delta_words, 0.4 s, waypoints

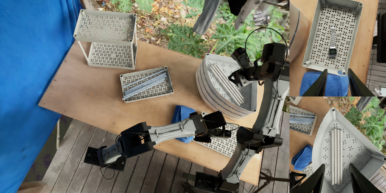R 410 770 371, -20 91 37, 87 -2 50, 58. L 301 928 132, 43 90 -7, -19 1 -98, 49. Camera 1021, 1 94 33, 100 -1 0

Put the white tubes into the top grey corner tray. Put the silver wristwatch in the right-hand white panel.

done
